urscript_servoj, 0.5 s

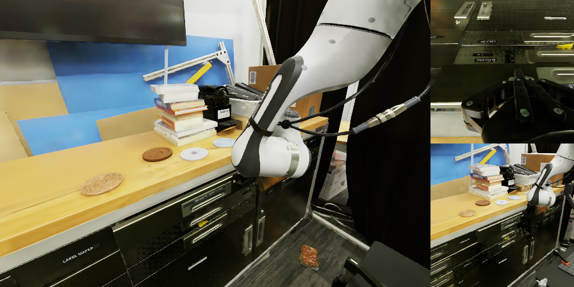R joints -16 21 16 -142 23 192 -28, 571 -35 228, 45 2 -89, -2 100 1, 0. Camera 158 338 626, 78 -50 -38, -55 -83 -4
servoj([-0.2857, 0.3659, 0.2859, -2.4829, 0.3959, 3.3537, -0.4815])
rq_move(255)

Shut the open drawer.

servoj([-0.3207, 0.4380, 0.3186, -2.4142, 0.3585, 3.4312, -0.4903])
